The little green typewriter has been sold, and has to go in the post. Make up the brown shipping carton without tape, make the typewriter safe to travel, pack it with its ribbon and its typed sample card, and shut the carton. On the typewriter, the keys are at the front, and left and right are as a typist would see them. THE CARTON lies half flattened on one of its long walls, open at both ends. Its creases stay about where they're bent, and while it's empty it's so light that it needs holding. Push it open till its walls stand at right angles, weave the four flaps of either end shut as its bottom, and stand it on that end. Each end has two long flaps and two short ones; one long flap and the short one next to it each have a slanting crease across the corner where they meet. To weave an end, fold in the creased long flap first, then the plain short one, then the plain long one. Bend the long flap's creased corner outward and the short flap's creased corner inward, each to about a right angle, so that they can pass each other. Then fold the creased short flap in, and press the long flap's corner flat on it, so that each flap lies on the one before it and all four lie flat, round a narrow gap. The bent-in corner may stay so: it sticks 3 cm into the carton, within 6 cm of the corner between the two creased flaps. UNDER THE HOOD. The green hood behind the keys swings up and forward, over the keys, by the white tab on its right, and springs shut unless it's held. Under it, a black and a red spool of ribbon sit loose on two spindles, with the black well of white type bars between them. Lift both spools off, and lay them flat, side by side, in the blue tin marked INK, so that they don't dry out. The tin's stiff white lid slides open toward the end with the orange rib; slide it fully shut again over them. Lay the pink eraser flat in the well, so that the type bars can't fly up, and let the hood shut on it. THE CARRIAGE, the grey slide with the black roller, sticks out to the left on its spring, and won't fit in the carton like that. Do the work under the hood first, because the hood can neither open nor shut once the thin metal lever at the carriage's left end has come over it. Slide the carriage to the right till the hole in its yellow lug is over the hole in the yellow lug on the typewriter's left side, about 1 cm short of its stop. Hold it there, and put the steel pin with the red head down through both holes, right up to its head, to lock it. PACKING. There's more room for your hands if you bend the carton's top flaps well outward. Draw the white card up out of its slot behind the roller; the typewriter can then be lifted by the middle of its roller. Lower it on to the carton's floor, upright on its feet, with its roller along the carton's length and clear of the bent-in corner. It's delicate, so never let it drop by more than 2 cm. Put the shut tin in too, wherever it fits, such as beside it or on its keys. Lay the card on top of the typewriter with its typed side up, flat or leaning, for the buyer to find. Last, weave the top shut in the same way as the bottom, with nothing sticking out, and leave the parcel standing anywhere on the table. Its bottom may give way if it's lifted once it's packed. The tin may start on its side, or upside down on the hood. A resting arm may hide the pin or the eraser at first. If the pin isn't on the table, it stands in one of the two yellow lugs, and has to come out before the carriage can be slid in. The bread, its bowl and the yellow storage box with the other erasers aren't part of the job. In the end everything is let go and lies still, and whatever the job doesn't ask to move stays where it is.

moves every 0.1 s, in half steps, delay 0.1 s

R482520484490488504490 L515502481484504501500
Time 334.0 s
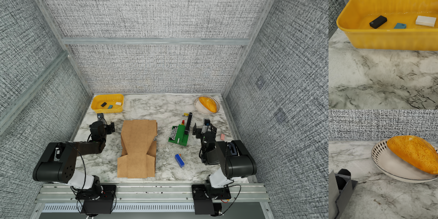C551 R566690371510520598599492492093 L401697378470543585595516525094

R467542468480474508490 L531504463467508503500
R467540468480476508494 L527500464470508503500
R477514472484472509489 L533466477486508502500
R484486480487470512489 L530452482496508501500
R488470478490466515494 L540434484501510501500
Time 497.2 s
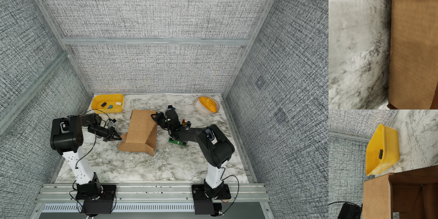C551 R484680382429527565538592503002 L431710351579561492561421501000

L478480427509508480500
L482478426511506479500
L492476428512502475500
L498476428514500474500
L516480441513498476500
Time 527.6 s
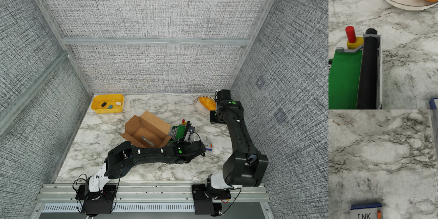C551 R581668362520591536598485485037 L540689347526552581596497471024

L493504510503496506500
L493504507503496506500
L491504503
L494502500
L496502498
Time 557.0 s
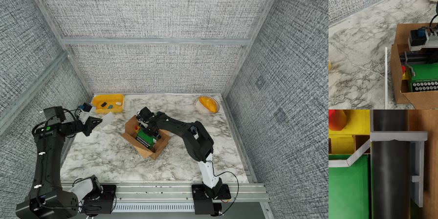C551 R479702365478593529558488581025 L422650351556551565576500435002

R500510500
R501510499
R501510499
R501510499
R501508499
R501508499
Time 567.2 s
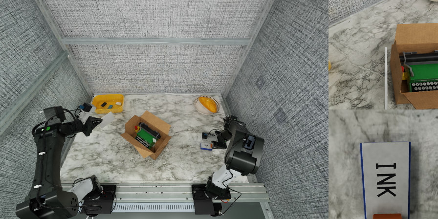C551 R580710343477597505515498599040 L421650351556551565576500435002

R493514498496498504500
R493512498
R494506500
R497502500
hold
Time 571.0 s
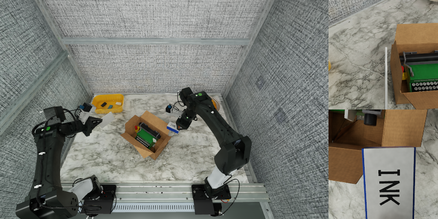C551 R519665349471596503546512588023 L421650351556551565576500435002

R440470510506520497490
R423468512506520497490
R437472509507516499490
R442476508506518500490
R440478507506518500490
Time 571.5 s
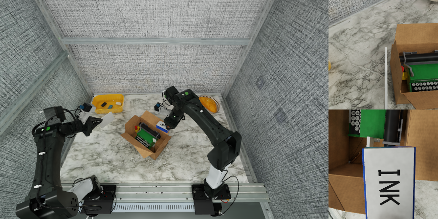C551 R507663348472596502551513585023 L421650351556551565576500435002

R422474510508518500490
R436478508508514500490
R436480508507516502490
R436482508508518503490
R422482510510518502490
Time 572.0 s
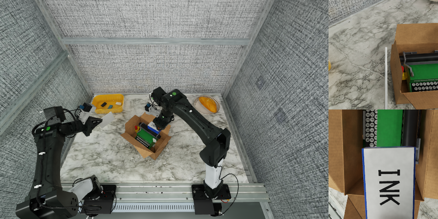C551 R494662347473596502556514581023 L421650351556551565576500435002

R432484507511512503490
R440488507510510505490
R456488509510508505490
R453486511513508505490
R454486510513504505490
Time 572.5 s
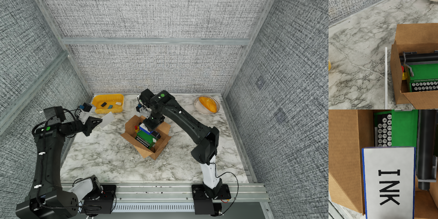C551 R482663346473596503558514580023 L421650351556551565576500435002

R460486507511504503490
R469486510510504505490
R473484512511504503490
R476484512513504505490
R474484511513504505490
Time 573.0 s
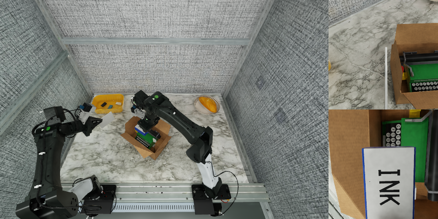C551 R477664345473596503557514581023 L421650351556551565576500435002

R474486511511504506490
R476486512511504506490
R481484515511504506490
R483482516513504505490
R485480517513504505490
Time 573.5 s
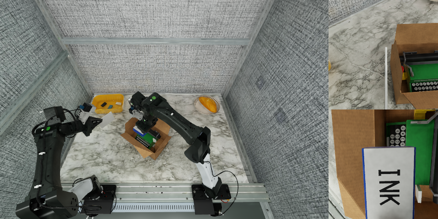C551 R475664344473596502557514581023 L421650351556551565576500435002

R487480515513504505490
R490484512510504505490
R491484514510502505490
R490484512510502505490
R491488511508502503490
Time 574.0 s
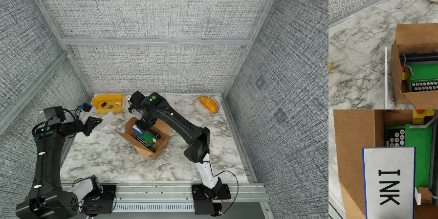C551 R474663345472596505558513581023 L421650351556551565576500435002

R494494508506502503490
R496500504
R498502504
hold
R501504499
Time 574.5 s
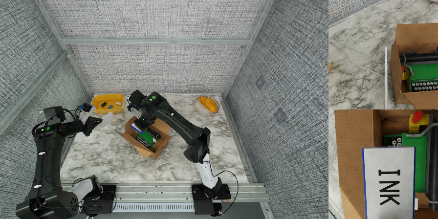C551 R473662346470595508558512580023 L421650351556551565576500435002

R503504497
R503504497
hold
hold
R501496499
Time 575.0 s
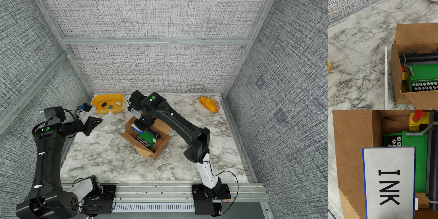C551 R473663346471595507558512580023 L421650351556551565576500435002

R501496499
R486506511507500507490
R472516523512500516490
R477540519511500514490
R481544512510500513490
R486534511511500512490
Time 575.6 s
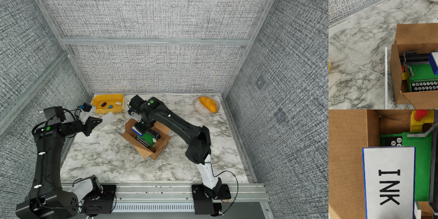C551 R472674346472596506559512580023 L421650351556551565576500435002

R486536508510500510490
R487544507508500509490
R490532504507500507490
R489536502507500507490
R484540501507500507490
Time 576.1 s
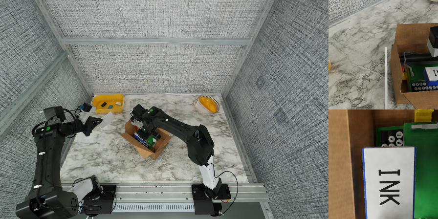C551 R473688346473596506559512580023 L421650351556551565576500435002

R486554497504500504490
R486560497503498503490
R487554498501498501490
R492554500500498500490
R489534502
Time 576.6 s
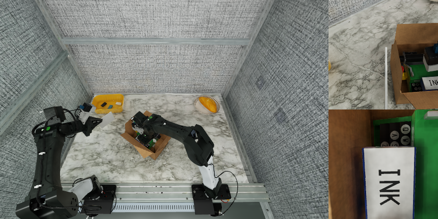C551 R472699344473596506559512580023 L421650351556551565576500435002

R487516504
R490504504
R490498504
R491500503501500501514
R491500503501500501508
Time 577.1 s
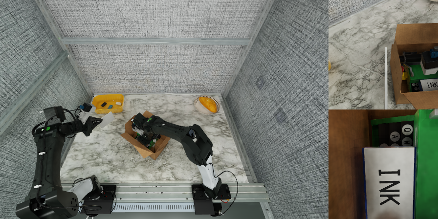C551 R472701344473596505559512580025 L421650351556551565576500435002

R491500503501500501505
R493500501
R496500501
R496500501
hold
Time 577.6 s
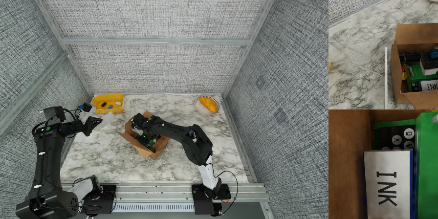C551 R471701345472596506558512580031 L421650351556551565576500435002

R513476496496500496500 L494498508500494514500
R529450490495500491500 L488496517502488528500
R532446487495500491500 L484494518503486530500
R539434488492502491500 L487492518505486537500
R543418490492502491500 L488492514504484543500
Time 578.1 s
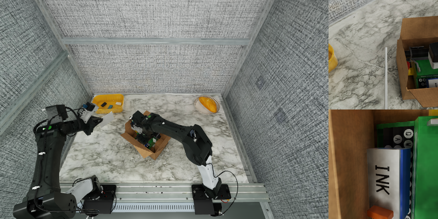C551 R472696344475597504559512580031 L421651353548557567577509437002

R538416494495502494500 L494490511506486538500
R530410505499502499500 L493490510506482544500
R529412511500502500500 L491494511503478550500
R525430509 L490492512505482540500
R533446518503506503500 L490496515502474542500
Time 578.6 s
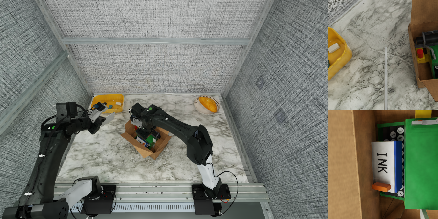C551 R472679346473596506560512579031 L426650354532567568572530437002

R547464524501510501500 L492502515499468545500
R567472539501516501500 L522498515500470550500
R578470553504520504500 L531494515503468550500
R571470546504518504500 L515492513504466543500
R571474540504516504500 L517494509506468538500
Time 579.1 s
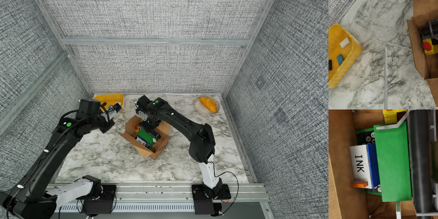C551 R482677355474596509569512572031 L437651355510573568564548439002

R568482537503516503500 L524496505506472536500
R577486540501518501500 L541496503507478537500
R559484530501514501500 L525496504506482527500
R558484533503514503500 L521500505506482530500
R563484534501514501500 L527500502506482533500
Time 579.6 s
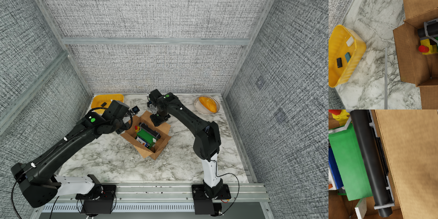C551 R493677364476596512577512563031 L447653355493573568556559442002

R570486542501518501500 L548502501507486537500
R582486549501522501500 L558512500505488540500
R585488549500522500500 L550516500506486544500
R577488543500520500500 L542510501506486544500
R565488537500516500500 L535508502507488537500
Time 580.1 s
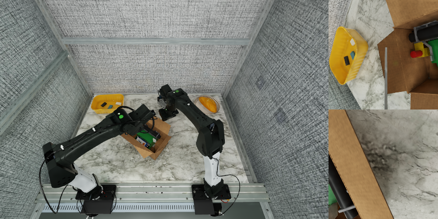C551 R507676374478596516586511550031 L465657355478571567542569441001

R552494528500512500500 L523506503509492530500
R542500521497510500500 L511502503509494524500
R535506517496508498500 L507498504508494520500
R531504515496506498500 L508496506508496517500
R528502512 L507498507508496517500
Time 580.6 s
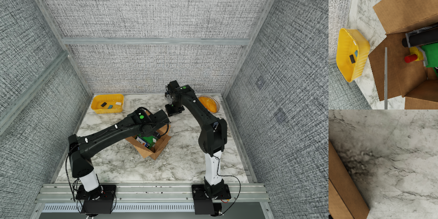C551 R514675380479596518589511544031 L472659355471568567536573442002

R525502509499504499500 L504500504508498517500
R524500508 L504498504507498516500
R522502506497504500500 L504498504508498514500
R524502508 L504496507508498514500
R522502506 L500498506508498514500
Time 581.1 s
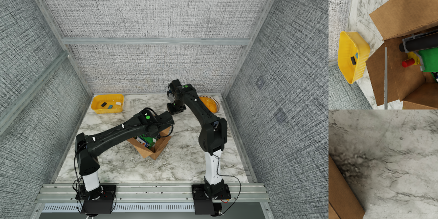C551 R517675382479596519590511541031 L476661355469567567533574442002

R517502503 L496496507507496513500
R513502499 L491494505507496513500
R510500499 L490492504508496512500
R510502496 L487492504508498512500
R511502498 L487494504508498512500
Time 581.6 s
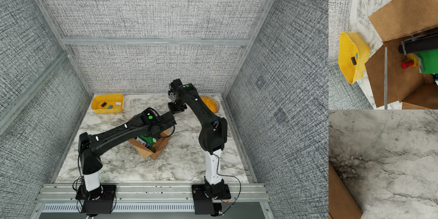C551 R518675383480596519591511540031 L476661355468566568533575442002

R509502497 L490496504507498510500
R506502497 L493498501504498507500
L496502501
hold
hold
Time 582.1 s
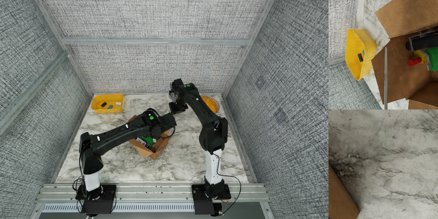C551 R519675382480596518591511541031 L475660356465563569530578445002

hold
hold
hold
L510524505500500497500
L518546508502500493500
L521574505500500494500
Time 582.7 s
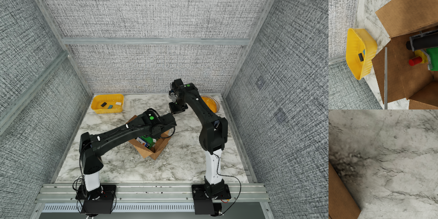C551 R519675382479596518590512541031 L475662356464563569529578444002

L524586505499500493500
L521560505499500493500
L524564505499500493500
L523572503497500491500
L516582499496502496500
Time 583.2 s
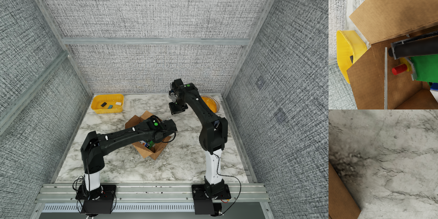C551 R519675382479596518590512541031 L477675356464563569529578444001

L513584496494502497500
L510570496494502497500
L509558495494502497500
L509532497
L511510500499500496500
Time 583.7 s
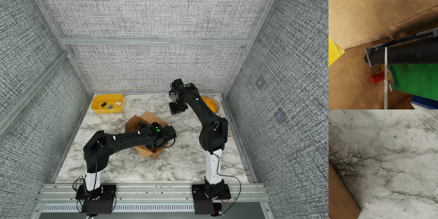C551 R519675382479596518590512541031 L476687356462563568526578443002

L513502502499500496523
L511502500499502496523
L511502500499502496516
L510500499
L510500499
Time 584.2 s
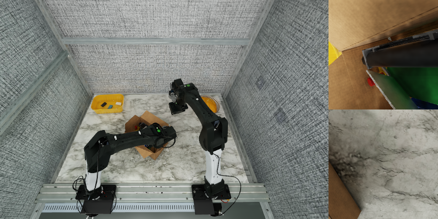C551 R519675382479596518590512541031 L476687356462563568527578443024

L508500500
L508502500
L506500500
L502492490496498498500
L498484480496496501500
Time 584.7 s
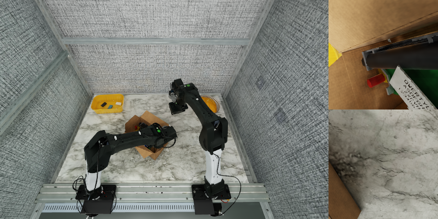C551 R519675382479596518590512541031 L477687356463563568528577443024

L502474468494496503500
L503474459496496504500
L505464441493496498496
L504456428490494493500
L505454418488496484494
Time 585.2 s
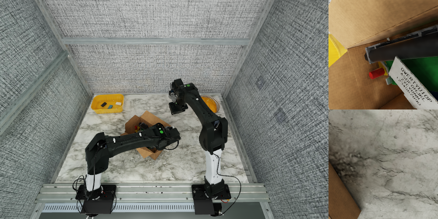C551 R519675382479596518590512541031 L482681349465565568529576442021

L508452415488496478494
L505454418488496476494
L512456420488496470494
L519462419488498464494
L522470424488500464495
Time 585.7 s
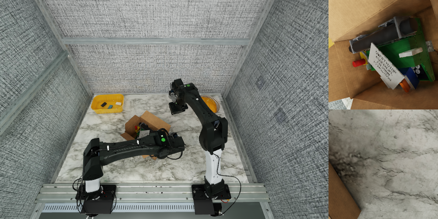C551 R519675382479596518590512541031 L488675333477573564538567437010

L532476426487502460495
L537482432487502457495
L534488443488502461500
L534502454488504461500
L532510464488504461500
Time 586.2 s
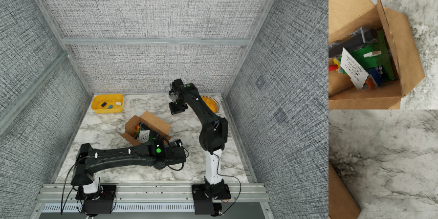C551 R519675382479596518590512541031 L496673320497580560548554430000

L532512473490504460500
L529502481494504467500
L516502488494502476500
L504504493495500483500
L493508496496500490500
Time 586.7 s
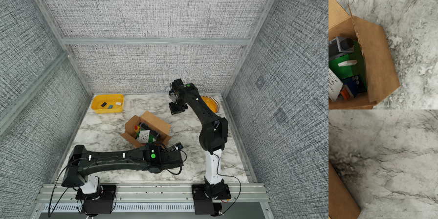C551 R519675382479596518590512541031 L500677317509582556553544427000

L489508497497500491500
L487506498497500491500
L487504498497500491500
L489504500496500493500
L492500500497500494500
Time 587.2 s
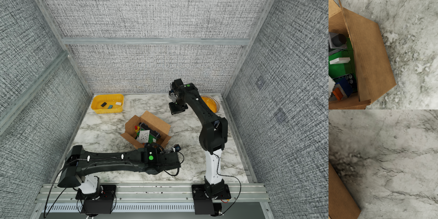C551 R519675382479596518590512541031 L498680316510583555553542426000

L492496500
L494494500
L493492501
L492492500
L492492500
L493494501
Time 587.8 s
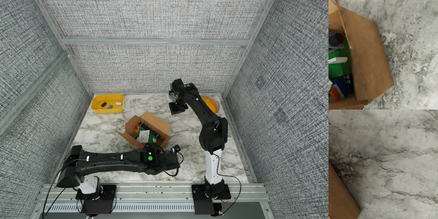C551 R519675382479596518590512541031 L498680316512583554553541426000

L496496501
hold
hold
hold
hold
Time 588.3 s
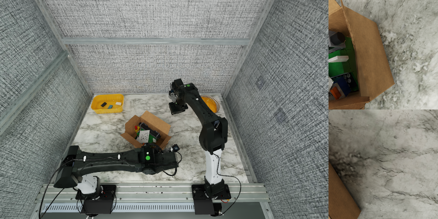C551 R519675382479596518590512541031 L497680316513583554554540426000

hold
L504508499
L510516496500500503500
L517524503
L521530511500502500500
L522542518
L518550525
L501538524500502506500
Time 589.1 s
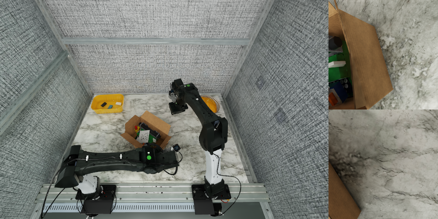C551 R519675382479596518590512541031 L499683318514583554554539426000

L484522521500502508500
L477504519498502507500
L473490520
L477480525501504499500
L481476529503504494500
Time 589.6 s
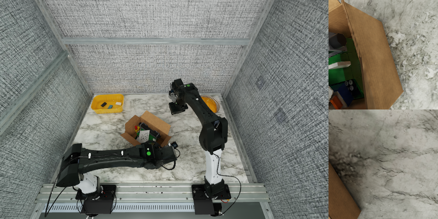C551 R519675382479596518590512541031 L494685323511584554553541426000

L488490534503504494500
L493502539
L499518540500502500500
L503526535500500503500
L504524524
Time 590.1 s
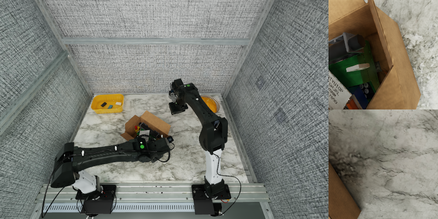C551 R519675382479596518590512541031 L491684330512583554554540426000

L504528516
L505526509
L505522506
L499506490500500506500
L489492477500498506500
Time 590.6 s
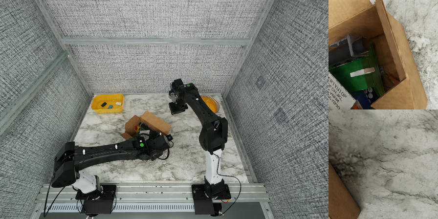C551 R519675382479596518590512541031 L491686332513583555554540426000

L478488463
L467482454
L448480448503494500500
L431488444503492503500
L439496459504490504500
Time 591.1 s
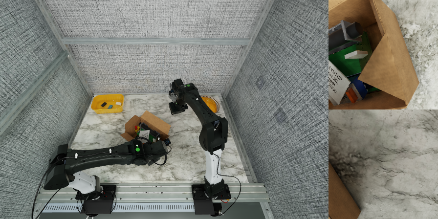C551 R519675382479596518590512541031 L485683323513584553553540425000

L447496462504492504500
L449498460504494504500
L465506472503498500500
L486508491503500497500
L501520516
